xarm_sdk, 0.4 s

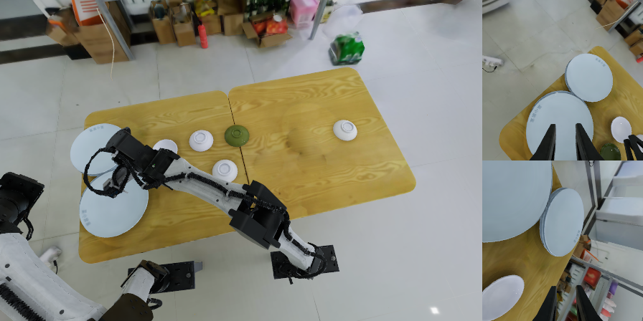R 349 289 175, 43 68 -60, 31 51 80, 20. L 235 447 295, 54 41 -73, 76 -60 23, 20. Camera 48 -29 802, 37 -4 -93, -11 -99 0
right.set_servo_cartesian([349.5, 288.9, 175.5, 126.8, 0.3, 147.8])
right.set_gripper_position(182)
left.set_servo_cartesian([235.3, 447.3, 294.6, 162.5, -39.8, 63.0])
left.set_gripper_position(183)

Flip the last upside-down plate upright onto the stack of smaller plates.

right.set_servo_cartesian([350.5, 287.7, 174.8, 127.0, 0.3, 147.7])
right.set_gripper_position(183)
left.set_servo_cartesian([235.2, 447.5, 294.9, 162.5, -39.8, 63.0])
left.set_gripper_position(184)
